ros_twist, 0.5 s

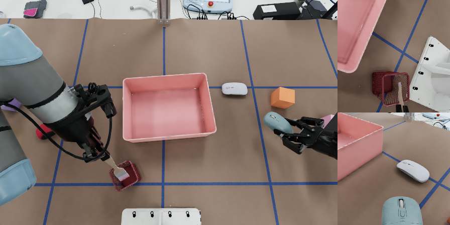R 389 -425 96, 55 48 -68, 66 -75 1, 56. L 282 147 212, -40 -23 -89, -79 -41 46, 6. Camera 228 -18 684, 34 -1 -94, -1 -100 1

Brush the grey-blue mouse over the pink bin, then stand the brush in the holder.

right_twist: {linear: {x: -0.004, y: -0.016, z: -0.052}, angular: {x: 0.00, y: 0.00, z: 0.00}}
right_gripper: {position: 0.016}
left_twist: {linear: {x: -0.008, y: -0.005, z: -0.056}, angular: {x: 0.00, y: 0.00, z: 0.00}}
left_gripper: {position: 0.000}
